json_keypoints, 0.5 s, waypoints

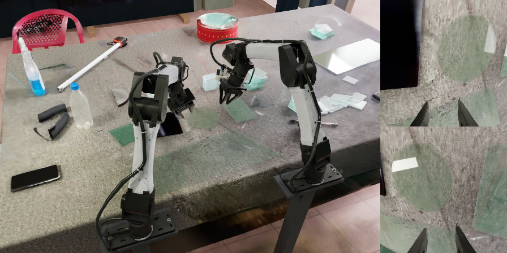R 422 -159 87, 5 35 -94, 10 -93 -34, 31. L 399 15 88, 15 -35 -93, 4 -93 36, 31. Camera -571 351 891, 72 -26 -65, -34 -94 0
{"right": {"points": [415.4, -200.5, 199.5, 419.3, -135.0, 95.9, 424.3, -182.3, 78.5]}, "left": {"points": [381.5, 57.1, 199.1, 400.0, -8.6, 97.1, 397.9, 39.2, 78.8]}}

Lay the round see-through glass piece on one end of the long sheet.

{"right": {"points": [445.0, -207.3, 151.6, 441.2, -133.4, 53.9, 447.5, -178.2, 32.6]}, "left": {"points": [410.2, 46.7, 150.6, 422.8, -26.3, 52.9, 418.7, 18.7, 31.5]}}
